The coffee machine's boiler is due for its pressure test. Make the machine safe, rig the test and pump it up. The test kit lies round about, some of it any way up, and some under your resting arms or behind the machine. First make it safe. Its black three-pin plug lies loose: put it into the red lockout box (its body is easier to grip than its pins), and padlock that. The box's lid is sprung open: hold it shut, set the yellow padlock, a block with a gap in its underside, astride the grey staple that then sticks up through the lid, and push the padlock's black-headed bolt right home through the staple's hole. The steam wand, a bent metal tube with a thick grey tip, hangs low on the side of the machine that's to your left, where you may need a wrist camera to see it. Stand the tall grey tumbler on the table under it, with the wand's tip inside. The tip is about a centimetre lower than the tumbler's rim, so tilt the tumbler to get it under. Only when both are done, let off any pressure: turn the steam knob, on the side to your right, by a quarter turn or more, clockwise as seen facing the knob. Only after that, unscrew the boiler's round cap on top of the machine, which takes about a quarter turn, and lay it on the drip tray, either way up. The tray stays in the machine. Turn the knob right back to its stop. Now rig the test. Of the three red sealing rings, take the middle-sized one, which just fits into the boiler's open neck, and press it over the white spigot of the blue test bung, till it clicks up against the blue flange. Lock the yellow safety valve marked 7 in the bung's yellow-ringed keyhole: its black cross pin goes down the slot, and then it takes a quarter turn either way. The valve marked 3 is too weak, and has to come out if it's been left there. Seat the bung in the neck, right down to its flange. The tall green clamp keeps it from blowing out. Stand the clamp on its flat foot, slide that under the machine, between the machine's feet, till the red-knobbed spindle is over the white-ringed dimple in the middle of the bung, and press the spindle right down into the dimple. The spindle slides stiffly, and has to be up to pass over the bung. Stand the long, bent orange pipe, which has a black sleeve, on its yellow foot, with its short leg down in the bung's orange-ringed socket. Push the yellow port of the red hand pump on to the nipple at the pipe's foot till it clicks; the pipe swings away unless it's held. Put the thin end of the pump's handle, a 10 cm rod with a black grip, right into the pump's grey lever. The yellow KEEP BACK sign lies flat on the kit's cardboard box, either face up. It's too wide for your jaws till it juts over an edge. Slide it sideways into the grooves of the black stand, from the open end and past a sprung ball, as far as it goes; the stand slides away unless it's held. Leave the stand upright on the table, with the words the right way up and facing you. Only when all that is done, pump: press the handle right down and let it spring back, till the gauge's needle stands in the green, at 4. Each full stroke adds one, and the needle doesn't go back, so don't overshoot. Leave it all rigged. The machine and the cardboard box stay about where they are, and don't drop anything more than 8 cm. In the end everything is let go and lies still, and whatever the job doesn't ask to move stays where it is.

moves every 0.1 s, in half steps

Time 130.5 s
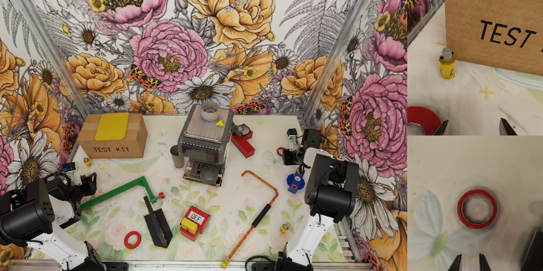C550 R593708394494582557600501509017 L381705369497541591598484511047

R506490500 L454486556499510521500
L461498546492506517500
L467506532490502513500
L471506527490500513500
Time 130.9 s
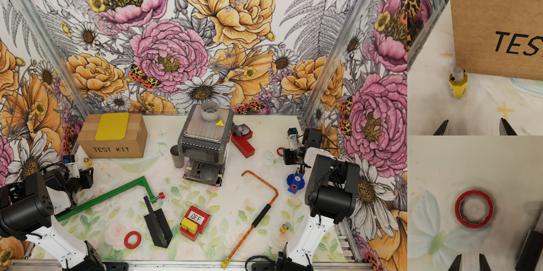C550 R593708394495582557600499509017 L376707375496546589599492509047

L475502526493502510500
L478498526496502510500
L478492526497502509500
L479490524499502510500
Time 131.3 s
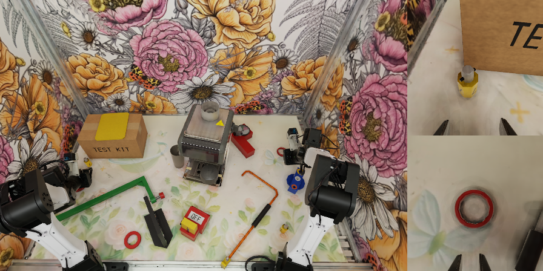C550 R593708394495582557600499509017 L373710377494552585599495510047

L481490526500502508500
L481490526500502508500
L486488523503502506500
L491482521506502506500
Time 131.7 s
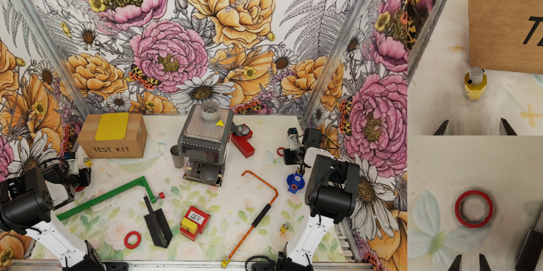C550 R593708394495582557600499509017 L371711378493555583599497511047

L493478519507502504500
L495478520509504505500
L495476520510504504500
L496474521510504504500
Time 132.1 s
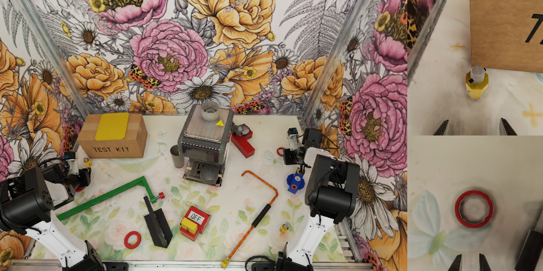C550 R593708394495582557600499509017 L371711378492555583599498511047

L496476518510504504500
L499482516509504503500
L502488510506502503500
L502492507
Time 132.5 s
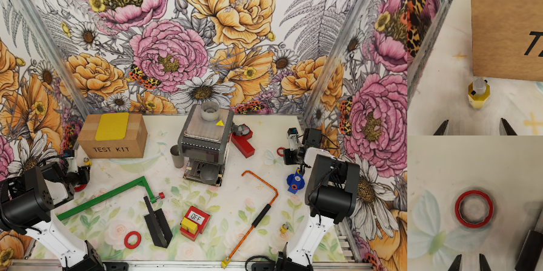C550 R593708394495582557600499509017 L370709380492553584599499510047

L503494503
hold
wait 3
R502526510501492501500
R503550520503486500500
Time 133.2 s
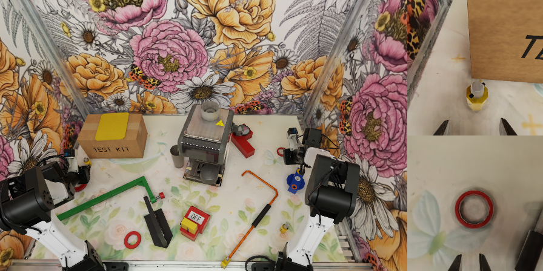C550 R593708394495582557599499510017 L371709380492552585600499509047

R505560524503486500500
R502568521500488500500
R499552521499492501500
R496530530501494501500
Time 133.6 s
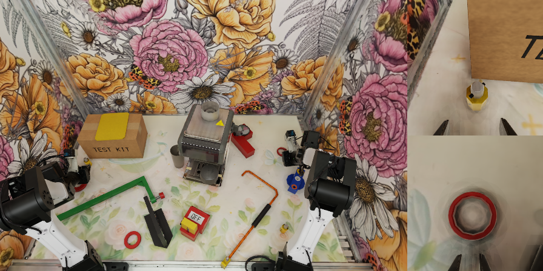C550 R594714397493582557599499514017 L371709380492552585600499509047

R495520534501494501500
R491520533
R489528526
R485536522496496504500
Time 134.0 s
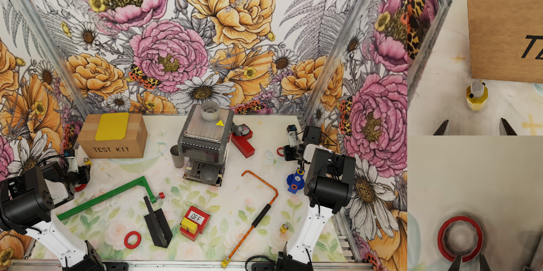C550 R596711403494580560599497514017 L371709380492552585600499509047

R482540510493496504500
R482542502493496504500
R487524482492498506500
R491508466493498504500
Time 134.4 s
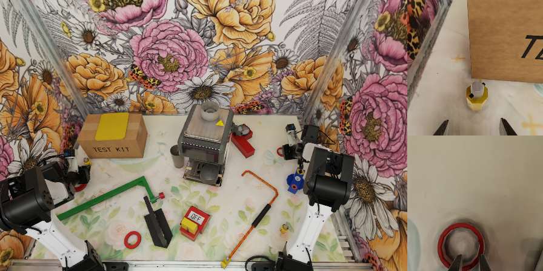C550 R595712404494580560599497515017 L371709380492552585600499509047

R492494453493498504500
R493478444493498504500
R495480459496496504500
R497496472496496504500
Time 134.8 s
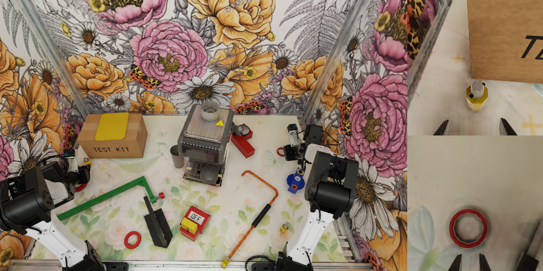C550 R595706400493580560599497515017 L370708380492552585600499509047

R494518477493496504500
R490530479492496503500
R490528482492496503500
R491526483493498504500
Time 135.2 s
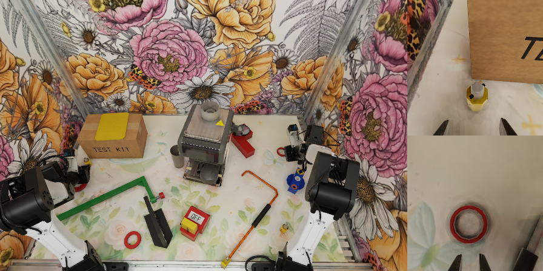C550 R594707398492580559599498515017 L370708380492552585600500509047

R493520487494498503500
R494516492
R498510496
R499508499
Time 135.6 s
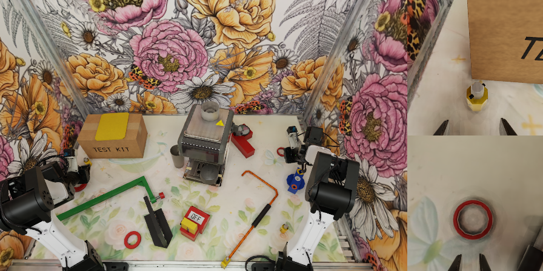C550 R594708397491581558599499516017 L371708380492552585600500509047

R500508500
R500506500
R501506499
R500506500
R500506500
R500506500
R500504500
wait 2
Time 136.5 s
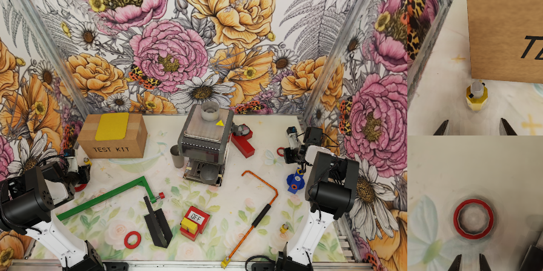C550 R594709397491581557599499516017 L371708380492552585600499509047

hold
L500508517
L499512530
L499514535
L495518540
L492518534
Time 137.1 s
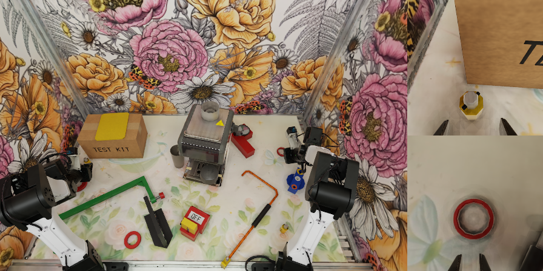C550 R594709397491581557599500516017 L372710383493553584600499509047

L491516533
L489512531
L489510531506498500500
L491510530
